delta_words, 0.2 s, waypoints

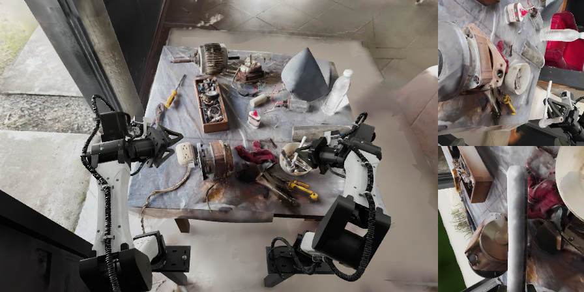R 259 719 448, -60 60 53, 45 80 -40, 13. L -136 630 423, 67 53 52, 48 -84 24, 62. Camera 884, -1 83 55, 100 1 0

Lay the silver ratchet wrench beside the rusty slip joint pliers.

R left 50 up 43 away 8 tipaway 6 ccw 3 tipleft 12 close 13 L right 23 up 13 near 3 tipaway 1 cw 3 tipright 9 close 1
